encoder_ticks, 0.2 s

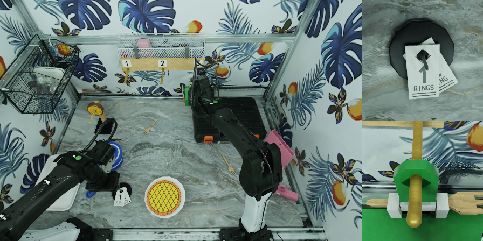R joints 24 107 98 -21 24 9, 528 -142 279, 88 -2 -47, -1 -100 4, 47. L joints -20 65 51 -68 3 -24, 167 214 121, 8 -9 -99, -3 -100 9, 55. Camera -127 -58 898, 63 0 -78, -1 -100 0
2326,3266,3167,1813,2317,2151,47,1821,2789,2627,1269,2086,1778,55

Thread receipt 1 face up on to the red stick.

2333,3239,3157,1820,2322,2155,48,1802,2811,2600,1290,2105,1746,56
